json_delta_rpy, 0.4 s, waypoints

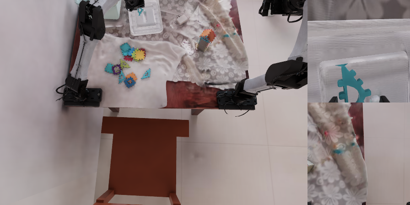R 280 -447 302, 46 -1 -89, 1 -100 2, 95. L 531 123 38, 35 -23 -91, 7 -96 27, 43. Camera -272 11 917, 26 2 -97, 3 -100 -1

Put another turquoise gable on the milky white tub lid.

{"left": {"position": {"x": 9.5, "y": -1.1, "z": 6.1}, "rotation": {"roll": -0.4, "pitch": -2.6, "yaw": 0.7}}}
